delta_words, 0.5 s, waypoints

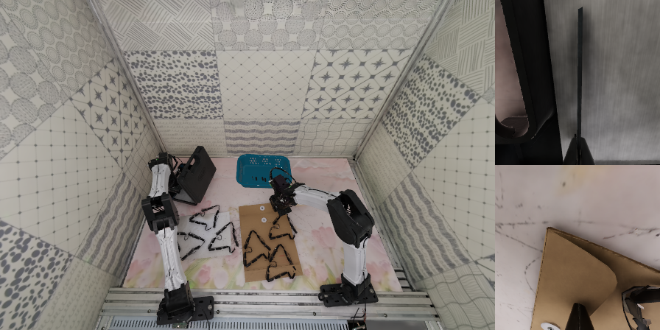R 129 896 479, -19 96 21, 39 28 -88, 0. L -373 885 579, 2 100 8, 95 1 -31, 2. Camera 915, -1 76 65, 100 1 0

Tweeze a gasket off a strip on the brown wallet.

R right 10 down 4 near 4 tipnear 1 tipright 2 L right 2 down 2 away 5 tipaway 1 ccw 1 tipright 1 close 2
